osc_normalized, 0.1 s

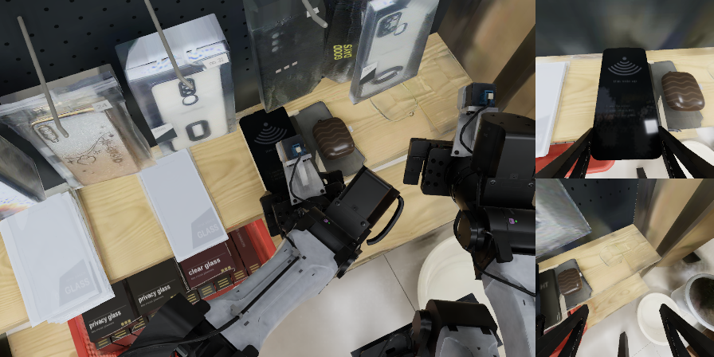R 229 -369 137, 63 -35 -69, -48 -87 0, 94. L 295 -160 49, 72 -5 -69, -6 -100 1, 80. Camera 51 -4 801, 34 -15 -93, -41 -91 0

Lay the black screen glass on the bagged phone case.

[0.000, 0.000, 0.000, 0.000, 0.000, 0.000, -1.00, 0.003, 0.000, -0.007, -0.001, 0.004, 0.000, -0.48]
